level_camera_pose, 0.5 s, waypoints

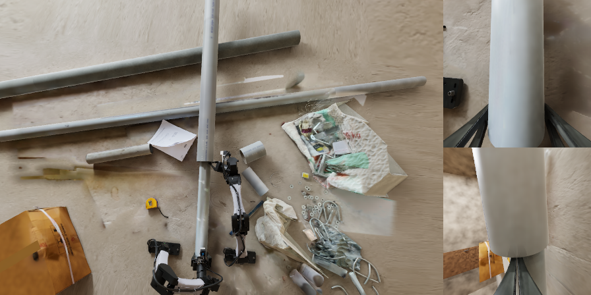R -67 1332 201, -82 41 39, 43 90 -4, 0. L -127 1407 -372, -11 83 55, 99 15 -2, 77. Camera 1459, 0 97 23, 100 0 0
R483833300418541539543590496000 L468852157489583555599515498077

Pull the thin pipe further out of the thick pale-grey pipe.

R483832300417541539543590496000 L470851154491585552599511498092
